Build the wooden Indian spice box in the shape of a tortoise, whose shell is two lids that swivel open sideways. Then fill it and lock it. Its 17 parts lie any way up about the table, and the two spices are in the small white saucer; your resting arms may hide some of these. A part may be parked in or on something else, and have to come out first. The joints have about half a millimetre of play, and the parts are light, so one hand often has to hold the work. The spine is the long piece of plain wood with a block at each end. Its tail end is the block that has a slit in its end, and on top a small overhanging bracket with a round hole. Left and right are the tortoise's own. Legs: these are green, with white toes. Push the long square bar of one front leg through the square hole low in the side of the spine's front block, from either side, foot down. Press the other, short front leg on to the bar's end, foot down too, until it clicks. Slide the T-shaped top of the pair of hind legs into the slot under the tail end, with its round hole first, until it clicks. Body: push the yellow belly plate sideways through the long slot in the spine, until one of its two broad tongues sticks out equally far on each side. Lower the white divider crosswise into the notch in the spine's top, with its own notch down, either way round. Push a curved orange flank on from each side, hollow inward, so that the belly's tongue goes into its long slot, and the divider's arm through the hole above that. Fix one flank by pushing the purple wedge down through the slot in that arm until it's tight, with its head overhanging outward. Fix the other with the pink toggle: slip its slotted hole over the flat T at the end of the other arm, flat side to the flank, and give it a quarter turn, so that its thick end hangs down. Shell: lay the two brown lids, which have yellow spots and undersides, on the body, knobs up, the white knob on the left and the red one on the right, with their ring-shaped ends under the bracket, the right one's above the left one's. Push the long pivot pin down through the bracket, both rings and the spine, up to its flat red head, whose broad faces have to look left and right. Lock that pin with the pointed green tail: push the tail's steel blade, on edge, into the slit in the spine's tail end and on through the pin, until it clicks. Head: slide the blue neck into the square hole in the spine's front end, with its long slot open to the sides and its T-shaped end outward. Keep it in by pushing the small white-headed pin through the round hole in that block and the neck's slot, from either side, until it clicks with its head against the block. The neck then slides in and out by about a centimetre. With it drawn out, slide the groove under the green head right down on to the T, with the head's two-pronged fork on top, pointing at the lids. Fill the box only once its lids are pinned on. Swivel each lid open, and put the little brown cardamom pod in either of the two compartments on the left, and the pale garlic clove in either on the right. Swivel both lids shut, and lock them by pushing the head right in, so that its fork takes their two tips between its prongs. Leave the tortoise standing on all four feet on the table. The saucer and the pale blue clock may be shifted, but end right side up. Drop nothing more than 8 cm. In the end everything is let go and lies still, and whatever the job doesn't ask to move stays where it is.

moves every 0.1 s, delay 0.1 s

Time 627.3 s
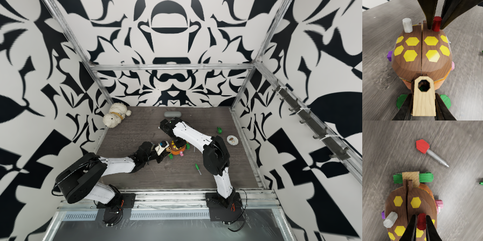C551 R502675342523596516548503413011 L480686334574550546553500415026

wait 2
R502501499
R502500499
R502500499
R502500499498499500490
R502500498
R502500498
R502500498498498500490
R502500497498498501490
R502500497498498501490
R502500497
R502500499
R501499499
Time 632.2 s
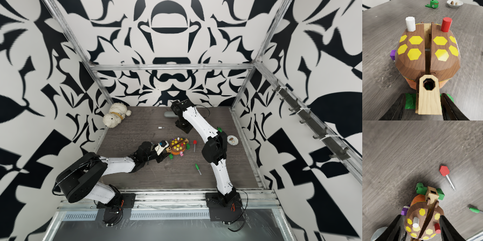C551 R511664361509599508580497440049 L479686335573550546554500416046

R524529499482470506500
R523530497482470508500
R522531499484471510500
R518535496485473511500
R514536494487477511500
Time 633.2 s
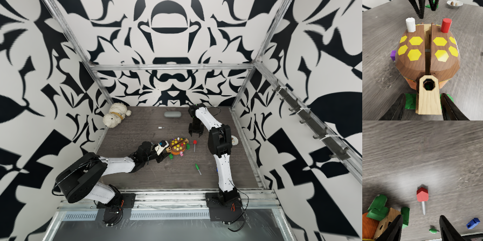C551 R528685361502598481598494483049 L479686335573549547554500416046

R497515494496495507500
R497513495497496507500
R497511496497496506500
R497512495497496506500
R497511494497497506500
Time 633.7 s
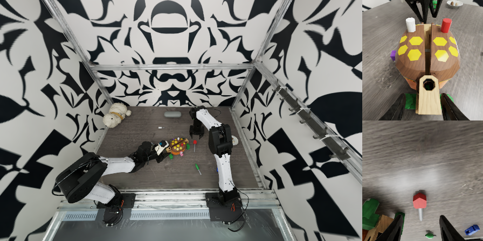C551 R529689360501598479599496486049 L479686335573549547554500416046

R497511493496497505500
R496507494497498505500
R495504496497498505500
R496504495497498505500
R496503495497498505500
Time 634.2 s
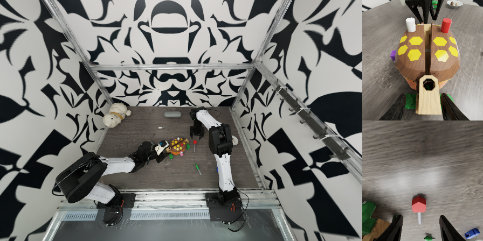C551 R530691360501598478599496488049 L479686335573549547554500416046

R496503495497499505500
R496503495497499504500
R497502496498499503500
R498501497
hold
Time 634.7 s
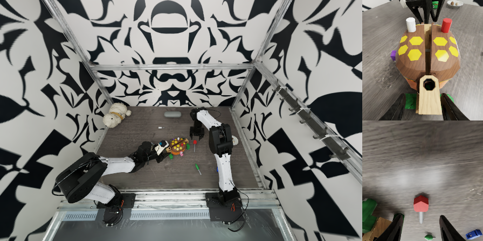C551 R529692359497597476599500489049 L479686335573549547554500416046

hold
hold
hold
R499504500
R498509499
R498508499
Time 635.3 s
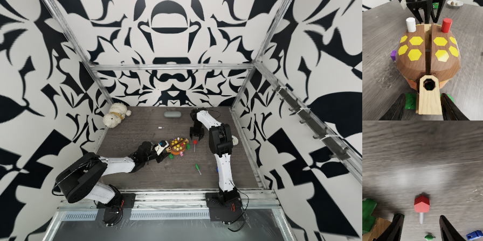C551 R529693358497597475599501489049 L479686335573549547554500416046

R498508499
R498507500
R498509498
R498508499
R497507500
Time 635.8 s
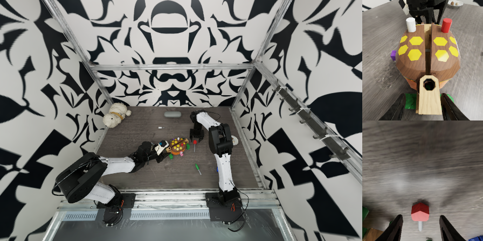C551 R529697357497597474599500489049 L479686335573549547554500416046

R497506501
R497505501
R498502501
hold
R498499501
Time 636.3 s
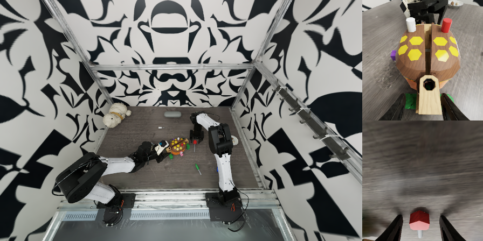C551 R529699357497597475599501489049 L479686335573549547554500416046

hold
hold
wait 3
R499499500500501499460
R500499500500501499460
R500499500500500499469
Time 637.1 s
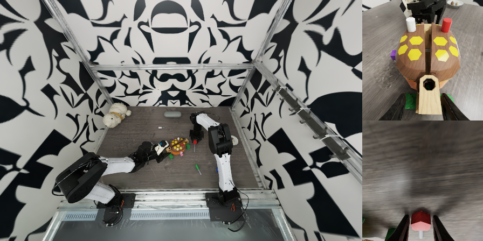C551 R528699357496597476599501488023 L479686335573550547554500416046

R501499500500500499477
R501499500500500500477
R500499500500500500477
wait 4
R502484500
R503470500
R516466502
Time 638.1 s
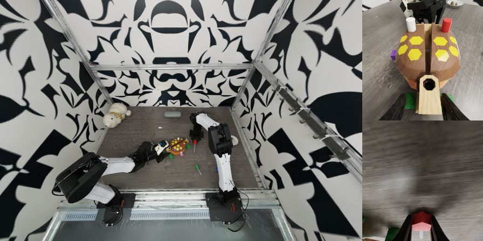C551 R528698357497597475599500488023 L479686335573550547554500416046

R530468502
R539472500
R547475500
R548478499502498499490
R533483497502496499490
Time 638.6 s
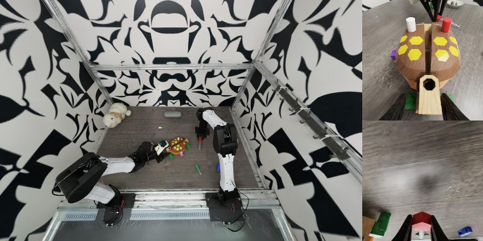C551 R541690358495597474599501484023 L479686335573550547554500416046

R512476500505492499490 L491494494
R494468504509489498490 L481487488
R479454509515486498490 L469477479501501499500
R473443514521484498490 L462472476501502498500
R472446515524484498490 L464476473501503496500
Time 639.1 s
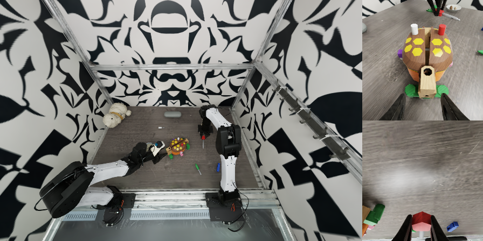C551 R539681360499599483600500494023 L471677331574545550555502417046

R473454514525485498490 L469482471500505495500
R473465514525485498490 L483497477498506497500
R471473515525486498490 L494505485496506499500
R469476515526486499490 L502510491495506501500
R467475517528487500490 L502509494496504501500
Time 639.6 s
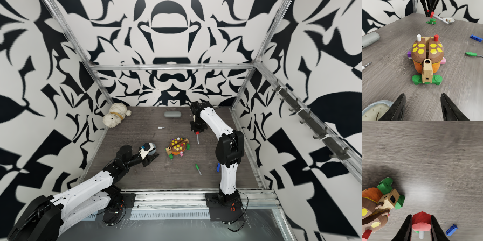C551 R528669360502600506599498511023 L463671325577540550554502416046

R466472517529487501490 L501507496497503501500
R464469518530488503490 L501505498
R463468516531488504490 L500504499
R462467514531489505490 L500502499
R462465510532489507490
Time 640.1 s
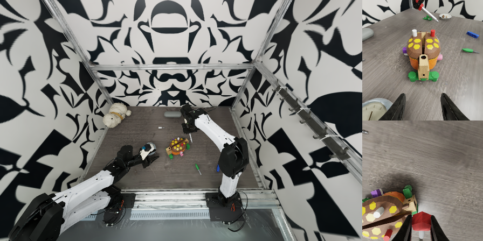C551 R512663359496594534596493529023 L463673324578542547552500414046

R461462510533490508490
R461460506533491510490 L501498501
R460457505533491511490
R461456501533492513490 L500498501
R462455499532492514490 L500498501
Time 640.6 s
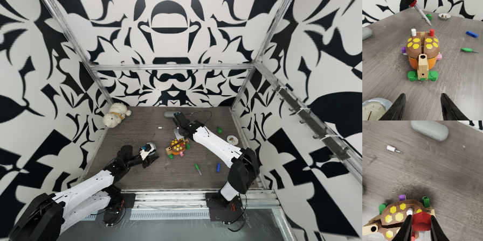C551 R498656354482580558591491541023 L463673324578542546551500414046

R465455495532493516490 L500498501
R466454492532494518490 L500498501
R469457487531495520490 L500498501
R470459485531495522490
R477469484528496523490 L500498501
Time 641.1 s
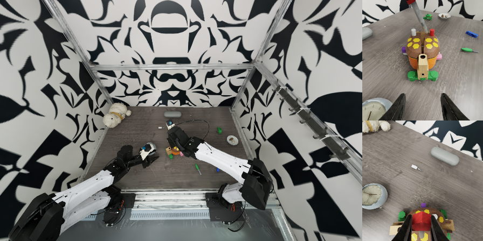C551 R486652344464559572586491550023 L463673324578542546551500414046

R483476486525498522490 L500498501
R488478490522499521490 L500498501
R490473496520501520490 L501498501
R493472501517501518490 L500498501
R495473503514502516490 L500498501
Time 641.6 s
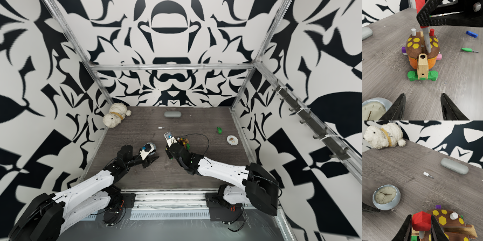C551 R482657336453542578584494554023 L463673324578542546551500414046

R497476503512502514490 L500498501
R498480502511501512490
R498483502509501510490
R498485502509501509490
R498488501508501508490
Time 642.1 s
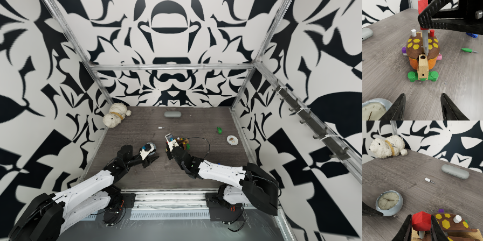C551 R482657336451534580584497554023 L463673324578542546551500414046

R499491501507501507490
R499491502506501506490
R498491502506501505490
R498491502505501504490
R498491502505501504490
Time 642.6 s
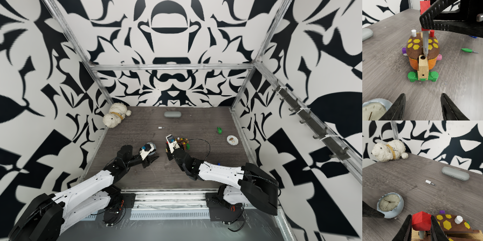C551 R482657335450530581585498553023 L463673324578542546551500414046

R499491503504501504490
R499491503504501504490
R499491503504501504490
R499492502504501503490
R499493502503501503490
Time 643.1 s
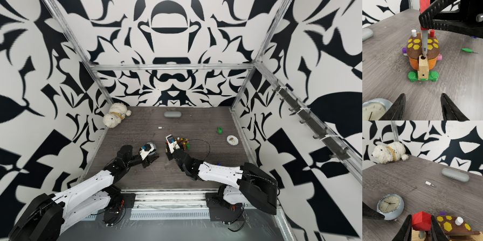C551 R482656336450528582585498553023 L463673324578542546551500414046

R499495501
R500497501
hold
hold
hold
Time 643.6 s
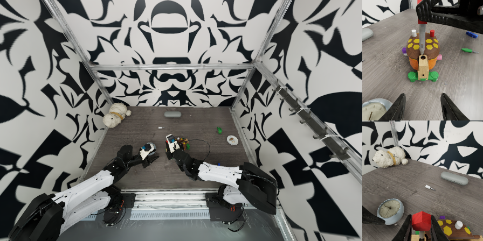C551 R481655336450525583585499552023 L463673324578542546551500414046

hold
R501503500
R502505501498500499490
R501506501
R501506501497499499490
R500506500497499499490
R500506500
R499505500
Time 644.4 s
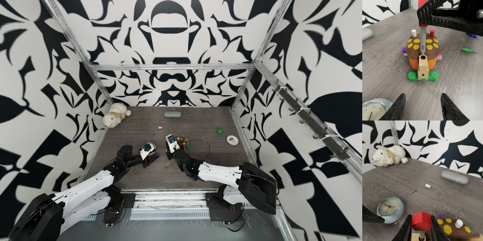C551 R481655336450526582585499553023 L463673324578542546551500414046

R499504500
R500504500
R500504500
R500503500
hold
hold
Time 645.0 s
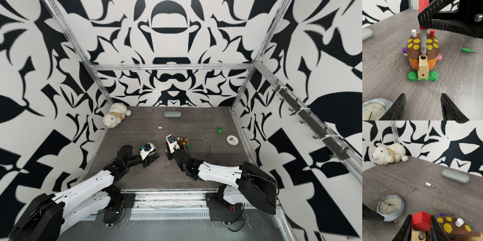C551 R481657336449528581585498553023 L463673324578542546551500414046

hold
R499498501
R499498501
R499498501
R499498501
R499498501
R499498501
R500497501
R500497500
R499497500
R499496500
R499496500
R498496499501500502490
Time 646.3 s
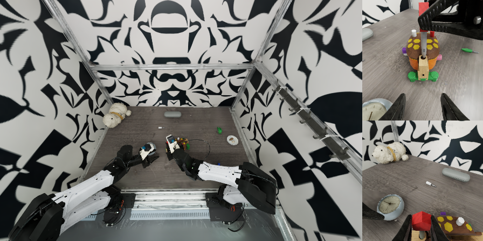C551 R481657336449528581585499553023 L463673324578542546551500414046

R498497499
R499499499
R500501500
R500503500
R500506500
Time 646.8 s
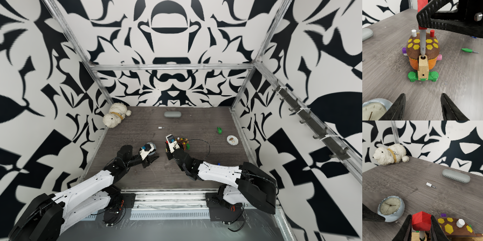C551 R481656336449527582585500553023 L463673324578542546551500414046

R500508499
R501509499
R502508498
R503508498
R504508498
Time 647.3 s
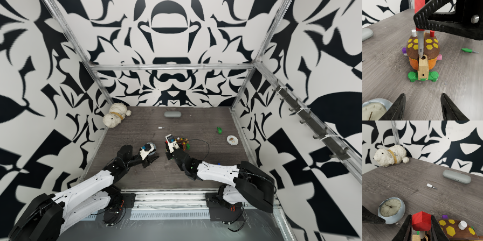C551 R480656336448526582585501553023 L463673324578542546551500414046

R504509498
R504509498
R503508498
R502504500
R501502500
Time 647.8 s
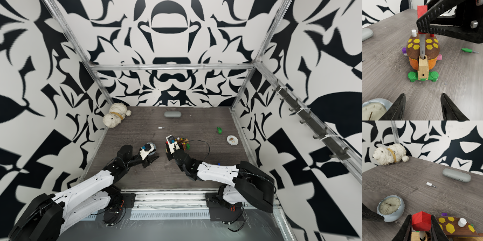C551 R481658336449527582585500553023 L463673324578542546551500414046

hold
hold
hold
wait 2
R500505500
R500509500
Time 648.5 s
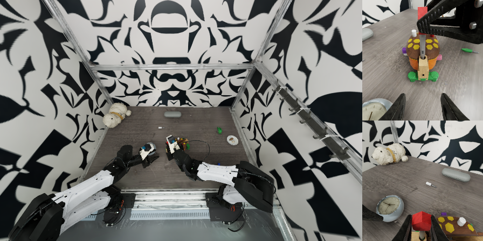C551 R481659336449527582585500553023 L463673324578542546551500414046

R500512500
R500512500
R500512500
R500512500
R499513500
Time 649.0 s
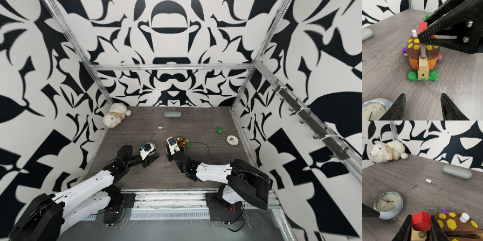C551 R481664336449527582585501552023 L463673324578542546551500414046

R499513500
R499513500
R500511500
R500509500
R499508500
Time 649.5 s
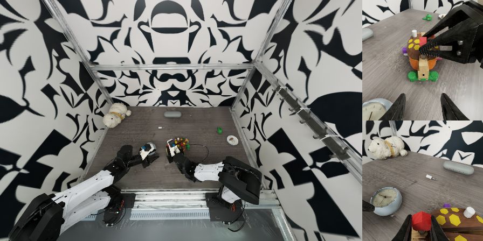C551 R481670336449527582585501553023 L463673324578542546551500414046

R499508501
R499507500
R499506500
R500506500
R500504500
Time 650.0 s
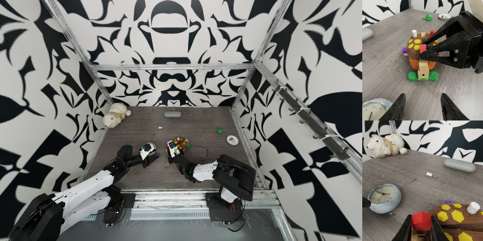C551 R481674336449527582585501552023 L463673324578542546551500414046

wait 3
R499499500
R499498500
R499498500
R499498500
hold
hold
R499498500501500499522
R500498500501500499522
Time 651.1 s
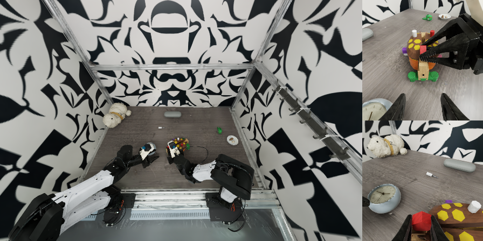C551 R481674336449527582585501552024 L463673324578542546551500414046

R499498500501500499519
hold
R499498500
R499498501
R504495492 L510508505498499502506
